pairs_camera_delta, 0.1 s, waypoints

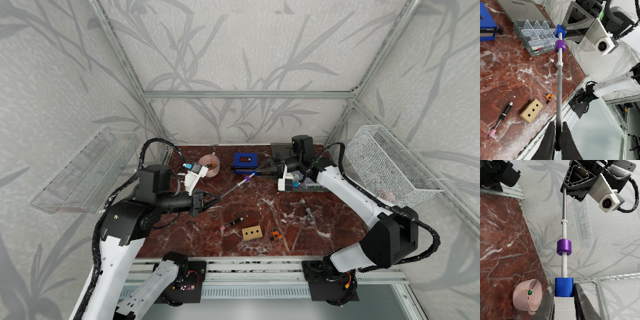R 71 46 574, -97 23 -4, -16 -81 -57, 17. L -75 125 490, 84 5 54, 54 1 -84, 6. Camera 798, -1 -63 -77

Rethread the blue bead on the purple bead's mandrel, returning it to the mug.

R: position x=-6 y=+4 z=-3 rotation rx=-0.1 ry=+0.2 rz=+0.2 grip=-17 | L: position x=+0 y=+0 z=-1 rotation rx=+0.0 ry=+0.0 rz=+0.5 grip=-6
